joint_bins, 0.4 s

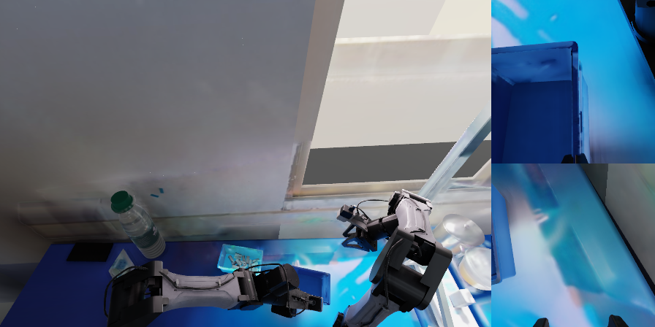R joints -36 98 76 -83 -34 -102, 261 -377 144, 15 59 -79, 89 -43 -15, 38. L joints -78 113 75 -8 4 32, 105 -202 92, 8 -69 -72, -92 23 -33, 3. Camera -109 -50 892, 70 0 -71, -3 -100 -2

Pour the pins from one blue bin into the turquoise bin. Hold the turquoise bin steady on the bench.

128 128 128 128 128 128 108 138 135 137 120 153 116 0
